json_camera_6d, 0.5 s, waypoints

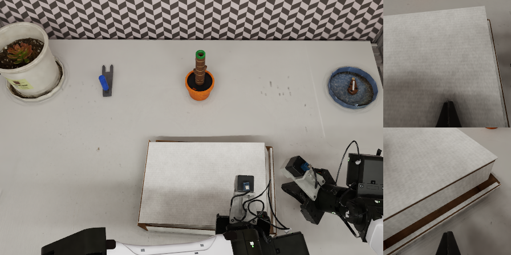R 218 139 803, -60 -6 80, 57 -73 38, 0. L 101 176 757, 4 -29 96, 100 4 -3, 0. Camera 851, 0 -46 -89
{"right": {"position": [0.218, 0.139, 0.803], "rotation": [-0.554, -0.685, -0.473, 0.574, -0.726, 0.379], "gripper": 0.000}, "left": {"position": [0.101, 0.176, 0.757], "rotation": [0.031, -0.956, -0.292, 0.999, 0.043, -0.034], "gripper": 0.000}}

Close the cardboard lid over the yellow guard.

{"right": {"position": [0.218, 0.139, 0.803], "rotation": [-0.555, -0.685, -0.472, 0.574, -0.726, 0.379], "gripper": 0.000}, "left": {"position": [0.101, 0.180, 0.777], "rotation": [0.036, -0.936, -0.349, 0.999, 0.039, -0.001], "gripper": 0.000}}
